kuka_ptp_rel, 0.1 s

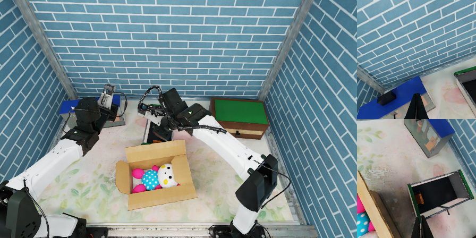R joints 42 99 103 -52 -8 -27, 331 23 266, 39 54 -75, 91 -37 20, 0. L joints -16 78 60 7 -12 19, 447 214 305, 98 -7 -19, -13 -93 -35, 0. Camera -132 -48 875, 64 -2 -77, -1 -100 2

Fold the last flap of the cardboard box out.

R: PTP_REL {A1 -1.70, A2 0.61, A3 0.54, A4 -0.18, A5 0.02, A6 -1.72}
L: PTP_REL {A1 -1.81, A2 -1.21, A3 -0.37, A4 -0.39, A5 -0.27, A6 1.86}
